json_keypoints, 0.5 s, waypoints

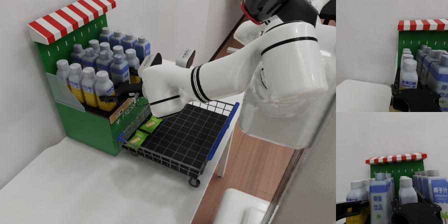R 489 -62 270, 99 13 7, 13 -99 0, 53. L 484 99 259, 94 16 -30, 17 -99 0, 56. Camera 6 646 783, 33 -68 -65, -90 -44 0
{"right": {"points": [369.9, -78.0, 261.1, 483.8, -26.0, 269.6, 493.4, -98.7, 269.5]}, "left": {"points": [371.4, 80.0, 294.6, 490.9, 61.9, 259.2, 477.8, 137.1, 259.0]}}

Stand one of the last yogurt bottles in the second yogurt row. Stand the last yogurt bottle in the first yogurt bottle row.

{"right": {"points": [350.8, -81.3, 266.9, 464.7, -29.4, 274.8, 474.3, -101.6, 275.1]}, "left": {"points": [352.0, 81.6, 300.3, 471.3, 63.6, 264.5, 458.3, 138.3, 264.1]}}
